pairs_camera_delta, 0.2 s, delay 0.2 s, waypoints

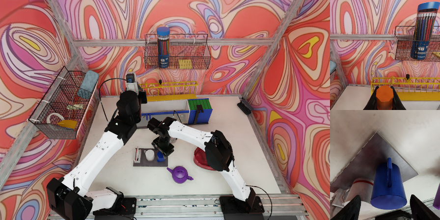R -22 242 867, -16 73 66, 71 55 -44, 68. L -134 -112 684, -9 -77 63, 100 -7 6, 17. Camera 891, 0 -64 -77

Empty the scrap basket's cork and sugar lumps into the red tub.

R: position x=+22 y=-44 z=-21 rotation rx=+10.6 ry=-1.3 rz=-7.2 grip=+1 | L: position x=+53 y=-30 z=+19 rotation rx=+3.2 ry=+14.1 rz=+17.4 grip=-17
